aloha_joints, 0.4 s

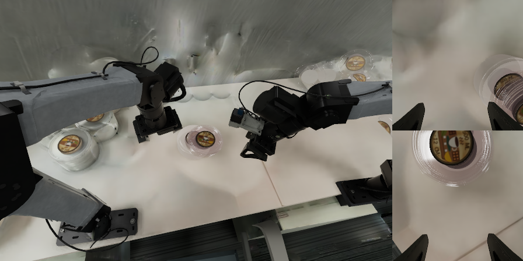R joints 70 110 86 -43 2 10, 159 -9 107, 17 35 -92, 86 -50 -3, 73. L joints -40 86 62 -56 -3 -54, 228 253 103, 15 -7 -99, 24 -97 10, 79. Camera -101 220 594, 55 -13 -82, -14 -99 7
[-0.694, 1.506, 1.078, -0.983, -0.048, -0.934, 0.86, 1.226, 1.912, 1.493, -0.753, 0.039, 0.180, 0.80]

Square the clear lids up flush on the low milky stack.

[-0.478, 1.870, 1.318, -1.010, 0.320, -1.318, 0.87, 1.245, 2.094, 1.551, -0.669, 0.092, 0.219, 0.80]
